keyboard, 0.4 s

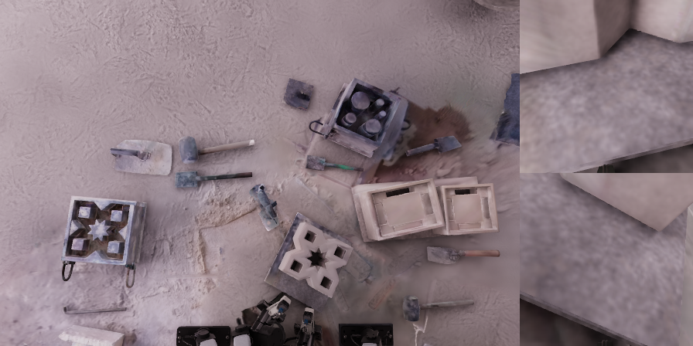R 291 1358 -388, 34 62 70, 92 -36 -13, 0. L 167 1350 -319, 56 53 63, 75 0 -66, 0. Camera 1377, 6 99 12, 100 -6 0

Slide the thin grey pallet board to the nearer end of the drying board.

R> d7 r7 s3 l2 L> a2 r5 w3 q1
